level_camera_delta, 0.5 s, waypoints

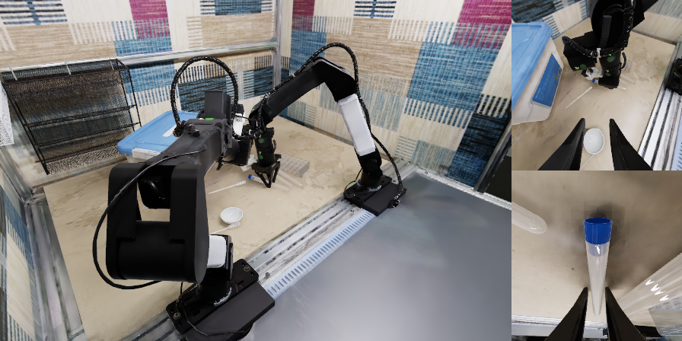R 48 550 774, 16 98 -9, 51 -1 86, 25. L -49 362 636, 20 62 76, 97 0 -26, 33. Camera 564, 0 54 84, 100 0 0

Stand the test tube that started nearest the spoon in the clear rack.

R496498503500501503479 L500500500500500500501
